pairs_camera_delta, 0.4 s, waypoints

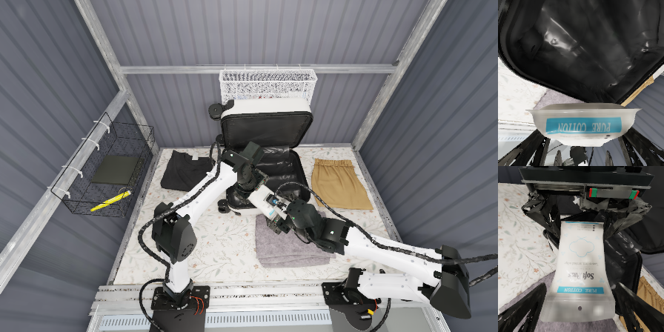R 96 150 762, -48 -22 85, 63 -76 15, 93. L 26 99 814, 31 46 83, 65 -74 17, 84. Camera 882, 1 -64 -77

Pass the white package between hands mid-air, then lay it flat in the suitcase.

R: position x=-22 y=-14 z=+23 rotation rx=+1.9 ry=-1.6 rz=+1.5 | L: grip=-6
